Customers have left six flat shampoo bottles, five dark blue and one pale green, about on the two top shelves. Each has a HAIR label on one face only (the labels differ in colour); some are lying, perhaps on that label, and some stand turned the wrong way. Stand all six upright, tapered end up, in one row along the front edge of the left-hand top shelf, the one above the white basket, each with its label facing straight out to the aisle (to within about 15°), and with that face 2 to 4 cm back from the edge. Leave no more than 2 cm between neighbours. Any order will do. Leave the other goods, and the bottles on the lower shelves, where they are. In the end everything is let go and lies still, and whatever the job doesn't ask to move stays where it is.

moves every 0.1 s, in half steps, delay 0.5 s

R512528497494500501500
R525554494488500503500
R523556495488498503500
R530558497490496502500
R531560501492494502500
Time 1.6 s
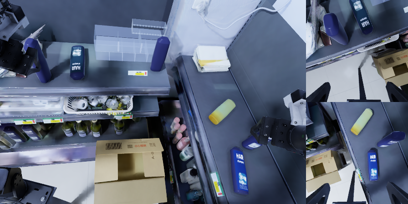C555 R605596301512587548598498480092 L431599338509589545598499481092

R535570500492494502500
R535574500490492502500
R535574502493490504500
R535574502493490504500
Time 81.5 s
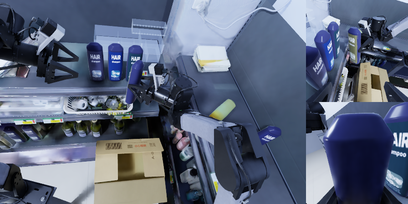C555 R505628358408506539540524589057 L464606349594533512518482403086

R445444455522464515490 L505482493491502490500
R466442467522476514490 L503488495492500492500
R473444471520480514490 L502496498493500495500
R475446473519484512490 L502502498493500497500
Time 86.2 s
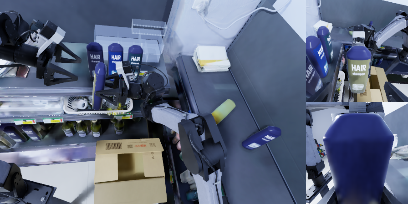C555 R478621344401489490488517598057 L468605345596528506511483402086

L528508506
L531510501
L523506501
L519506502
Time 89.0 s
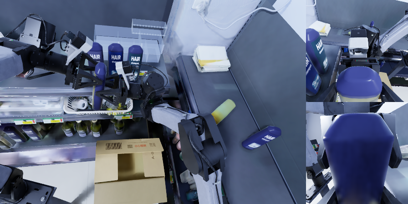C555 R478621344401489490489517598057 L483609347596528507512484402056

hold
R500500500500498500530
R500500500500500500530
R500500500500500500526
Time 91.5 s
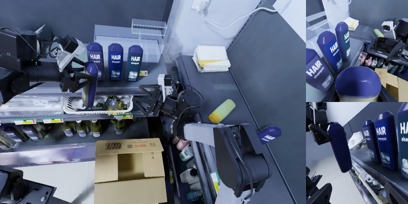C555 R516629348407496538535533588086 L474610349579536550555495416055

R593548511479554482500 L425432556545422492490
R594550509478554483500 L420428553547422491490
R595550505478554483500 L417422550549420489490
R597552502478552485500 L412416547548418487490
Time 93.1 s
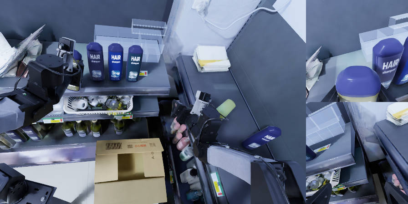C555 R566645354489536593596530500086 L455615369500525597599511497055

R602534489481558488500 L456454512520470489490
R604538488481558488500 L456454512521470491490
R599550485479556488500 L458454514521472493490
R592560479479550488500 L463454510521476493490
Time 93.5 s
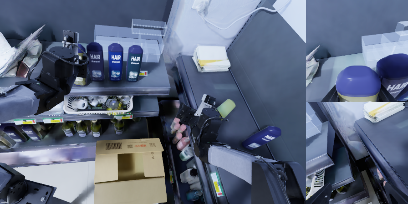C555 R577650352511544589595523478086 L457616374497525597600505501055

R577558478479542490500 L473456508519480496490
R553546482484530493500 L481458504518486496490
R544536488487526495500 L486468503514490497490
R539536489488522494500 L492482500508494498490
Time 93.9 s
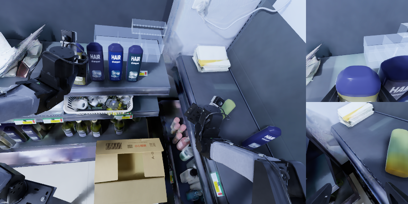C555 R591650352536546581586516452086 L455616375493524597600503506055

R540540489487522495500 L496494499
R538542487487520495500
R534540488487518497500 L504504499
R532538488489516496500 L504504499
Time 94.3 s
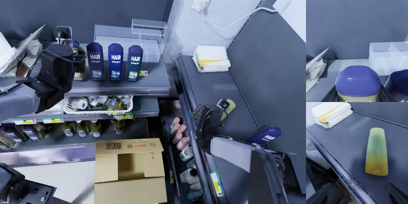C555 R599653350550548572578510439086 L452611376486517598599500514055

R530538489489516496500 L504504499
R530538487487516497500 L504504499
R524536490489514498500 L504504499
R519534492490510500500 L504504499
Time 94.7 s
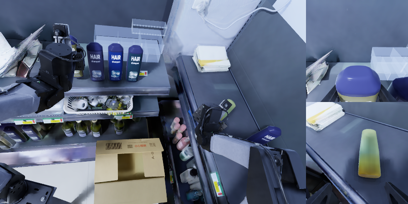C555 R603655350557547567573507432086 L451609376484515598599499516055

R514534491490508500500 L504504499
R512534491490506500500 L504504499
R510534491490506500500 L504504499
R511534493490504500500 L504504499
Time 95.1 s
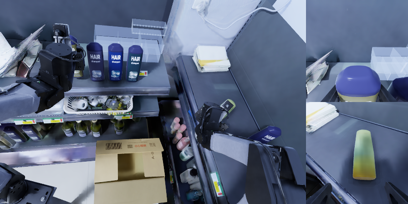C555 R606655349561547563570505429086 L451609376484515598599499516055

R508530492490504500500 L502504500
R507518494494502499500 L502504500
R502506498 L502504500
L502504500
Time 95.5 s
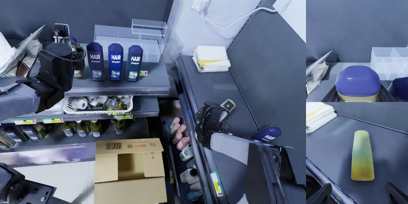C555 R607656349562547562569505428086 L451609376484515598599499516055

L502504500
hold
L502504500
R516510515 L510512500502500502490
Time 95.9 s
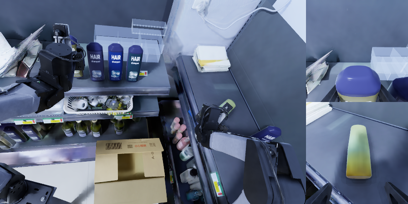C555 R608660348563550559568502426086 L451609376484515598599499516055

R531522530 L519522502509498502490
R542528540 L517528502509498502490
R537524543 L508530500507498503490
R522514542504492501500 L493528495505494503490
R506502536506490501500 L488518494505494503490
R503500532506490501500 L487516495505494503490
R502502528504490501500 L487518495503494503490
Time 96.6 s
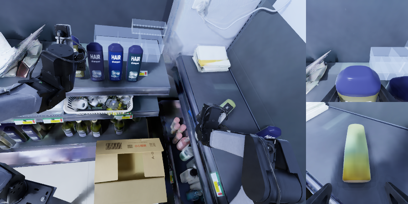C555 R613664350566551556564500424086 L454611377487514598599499514055

R507504529504490501500 L486522493503494503490
R506506527504490501500 L488524494501494504490
R504504526504490501500 L488524492501494504490
R502504526502490500500 L488524494501494504490
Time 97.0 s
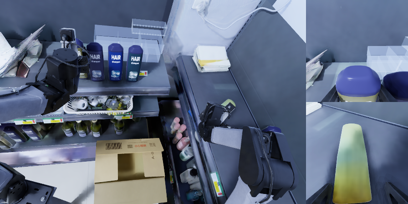C555 R617666353566550555564501423086 L455612377487513598599498513055

R502502526502490500500 L486522493501494504490
R500500525504490499500 L486522493501494504490
R498500517504490501500 L486520493501494504490
R493498514502490502500 L488520492501494504490
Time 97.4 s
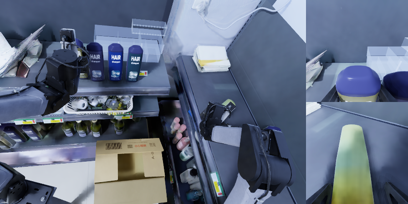C555 R619668355566550555564501423086 L455613377487512598599498513055

R493496514502490502500 L488520494501494504490
R491496514502490502500 L488520494499494504490
R493496514502490502500 L488518494499494504490
R494496512502492500500 L491508496
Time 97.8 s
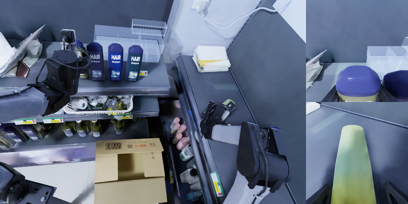C555 R621669357566550556564501423086 L455613377487512598599498513055

R496496509502494500500 L496500499
R497498505 L498500500
hold
hold
